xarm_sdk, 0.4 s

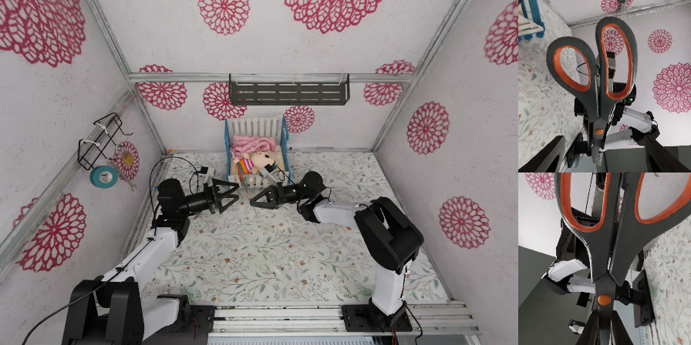R 287 74 243, -28 96 8, 28 16 -95, 13. L 309 134 264, 35 -94 -5, -14 -11 98, 77. Camera -57 52 804, 64 1 -77, 0 -100 -1
right.set_servo_cartesian([287.5, 74.1, 243.1, -85.5, -18.0, 14.7])
right.set_gripper_position(119)
left.set_servo_cartesian([309.0, 134.3, 263.6, 93.1, -10.0, 19.8])
left.set_gripper_position(715)

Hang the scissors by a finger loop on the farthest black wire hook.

right.set_servo_cartesian([287.4, 74.1, 243.2, -85.4, -18.1, 14.7])
right.set_gripper_position(0)
left.set_servo_cartesian([315.5, 124.2, 257.2, 91.7, -9.6, 20.8])
left.set_gripper_position(713)
